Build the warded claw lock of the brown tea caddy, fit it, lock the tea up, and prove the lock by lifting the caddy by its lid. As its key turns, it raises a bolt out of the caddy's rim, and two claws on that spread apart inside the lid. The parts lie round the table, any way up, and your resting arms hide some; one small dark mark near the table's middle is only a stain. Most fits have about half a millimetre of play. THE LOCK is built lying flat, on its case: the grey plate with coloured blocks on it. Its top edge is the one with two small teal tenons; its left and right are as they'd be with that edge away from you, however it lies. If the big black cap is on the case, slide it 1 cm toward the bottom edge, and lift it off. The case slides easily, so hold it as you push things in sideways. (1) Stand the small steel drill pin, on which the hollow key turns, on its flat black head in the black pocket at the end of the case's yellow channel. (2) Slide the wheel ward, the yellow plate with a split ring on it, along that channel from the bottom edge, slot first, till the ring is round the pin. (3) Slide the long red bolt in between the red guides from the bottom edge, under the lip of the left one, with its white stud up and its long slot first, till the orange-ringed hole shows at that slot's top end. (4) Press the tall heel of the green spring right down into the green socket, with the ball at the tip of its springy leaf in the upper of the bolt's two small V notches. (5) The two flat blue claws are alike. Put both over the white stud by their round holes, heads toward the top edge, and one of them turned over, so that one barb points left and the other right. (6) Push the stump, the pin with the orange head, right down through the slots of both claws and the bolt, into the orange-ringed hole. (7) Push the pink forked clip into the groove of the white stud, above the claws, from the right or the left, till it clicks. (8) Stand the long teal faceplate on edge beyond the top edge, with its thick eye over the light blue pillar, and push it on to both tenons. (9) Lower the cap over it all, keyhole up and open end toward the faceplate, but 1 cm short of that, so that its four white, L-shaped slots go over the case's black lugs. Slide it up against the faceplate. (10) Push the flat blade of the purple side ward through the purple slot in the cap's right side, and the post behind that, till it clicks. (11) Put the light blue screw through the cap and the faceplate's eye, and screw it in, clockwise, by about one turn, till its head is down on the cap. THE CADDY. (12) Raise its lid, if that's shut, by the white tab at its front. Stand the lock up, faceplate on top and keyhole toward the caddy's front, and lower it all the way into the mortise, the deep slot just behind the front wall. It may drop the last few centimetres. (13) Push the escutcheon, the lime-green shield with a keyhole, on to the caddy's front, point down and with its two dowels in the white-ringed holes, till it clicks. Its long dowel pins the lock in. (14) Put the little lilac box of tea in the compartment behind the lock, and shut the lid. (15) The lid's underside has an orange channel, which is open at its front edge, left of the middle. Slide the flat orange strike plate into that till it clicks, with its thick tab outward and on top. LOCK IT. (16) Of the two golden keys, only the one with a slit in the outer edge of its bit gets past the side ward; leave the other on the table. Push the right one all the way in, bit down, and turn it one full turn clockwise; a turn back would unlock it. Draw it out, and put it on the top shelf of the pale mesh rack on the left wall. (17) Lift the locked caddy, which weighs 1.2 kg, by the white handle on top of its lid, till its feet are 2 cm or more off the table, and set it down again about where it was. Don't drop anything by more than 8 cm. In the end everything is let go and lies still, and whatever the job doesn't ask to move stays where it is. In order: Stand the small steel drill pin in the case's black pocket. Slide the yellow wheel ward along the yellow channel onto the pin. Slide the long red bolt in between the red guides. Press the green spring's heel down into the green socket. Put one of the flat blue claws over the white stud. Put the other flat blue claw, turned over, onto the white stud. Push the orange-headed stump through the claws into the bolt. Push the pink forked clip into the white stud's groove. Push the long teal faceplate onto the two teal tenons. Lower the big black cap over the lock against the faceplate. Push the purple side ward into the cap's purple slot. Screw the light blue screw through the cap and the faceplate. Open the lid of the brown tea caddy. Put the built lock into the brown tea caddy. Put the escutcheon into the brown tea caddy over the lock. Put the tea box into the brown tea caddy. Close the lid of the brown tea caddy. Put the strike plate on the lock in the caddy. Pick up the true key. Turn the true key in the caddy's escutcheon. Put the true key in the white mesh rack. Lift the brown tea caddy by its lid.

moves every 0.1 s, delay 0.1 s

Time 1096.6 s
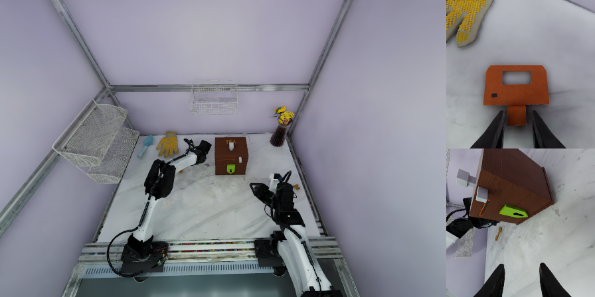C552 R540689340446546571559580492039 L455722408467577555585498553028

L498508500499500501488
L499502501499500500488
L499502500499500500494
L499502500499500500494
L499502500499500500494
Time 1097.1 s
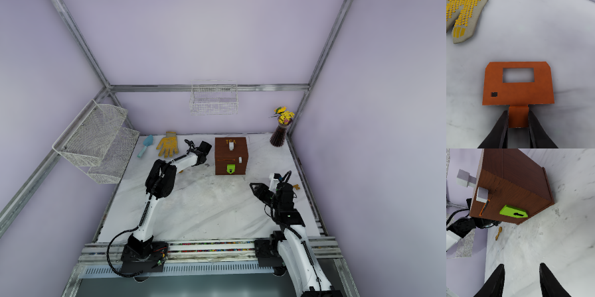C552 R540689340446546571559580493039 L455724407467577555585499553021

L499502500499500500504
L499502500
L499502500
L499502499
L499502499
hold
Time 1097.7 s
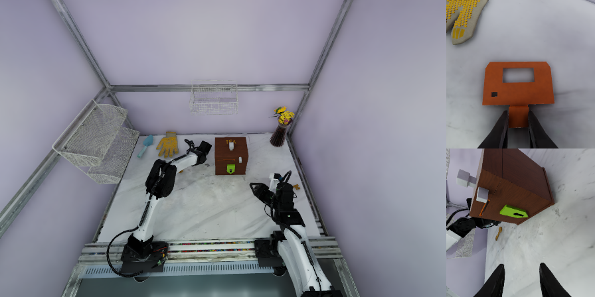C552 R540689340446546571559580493039 L455724408467577555585499553021

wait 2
L500498499
L500494499
L496478496
L492462493
L491454468500504500500
L490446444501507500500
L498441428504510500500
L511437431508512498500
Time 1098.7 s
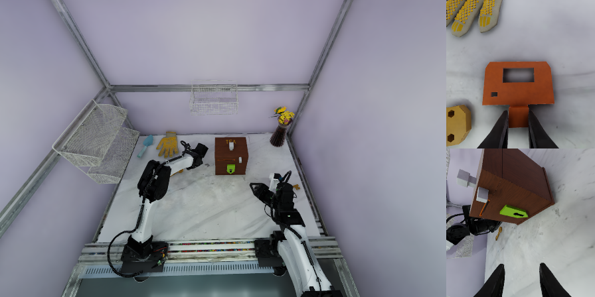C552 R540689340446546571559580493039 L449721394467581548586506550022

L527440436511514496500
L530446435510514496500
L535450437509513496500
L538451438508512496500
L544453443507511497500
